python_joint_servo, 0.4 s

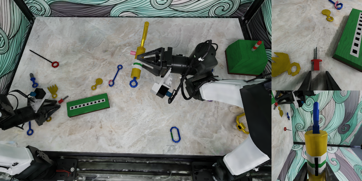R joints 21 102 44 67 -64 -91, 322 -20 232, 8 99 7, -16 -6 99, 28. L joints 41 95 28 -20 54 85, 246 338 13, 56 -59 -58, -72 -69 1, 24. Camera -2 -18 698, 42 3 -91, 2 -100 -2
right.servo_j([0.366, 1.782, 0.776, 1.167, -1.119, -1.585])
right.gripper.move(0.028)
left.servo_j([0.717, 1.656, 0.494, -0.342, 0.940, 1.476])
left.gripper.move(0.024)

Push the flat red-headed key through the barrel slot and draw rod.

right.gripper.move(0.000)
left.servo_j([0.682, 1.646, 0.477, -0.266, 0.944, 1.408])
left.gripper.move(0.025)
